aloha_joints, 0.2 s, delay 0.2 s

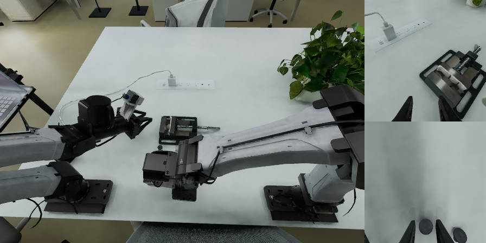R joints 86 111 73 -47 0 -2, 23 13 25, 0 7 -100, 100 -4 -1, 28. L joints -33 62 12 20 9 5, 245 156 95, 63 -61 -49, -69 -72 1, 36. Camera -83 5 563, 56 3 -83, 3 -100 -1
[-0.581, 1.083, 0.216, 0.350, 0.165, 0.082, 0.38, 1.503, 1.946, 1.266, -0.818, -0.003, -0.028, 0.30]

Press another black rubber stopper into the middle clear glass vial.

[-0.581, 1.083, 0.216, 0.350, 0.165, 0.082, 0.39, 1.505, 1.946, 1.233, -0.795, -0.002, -0.042, 0.30]
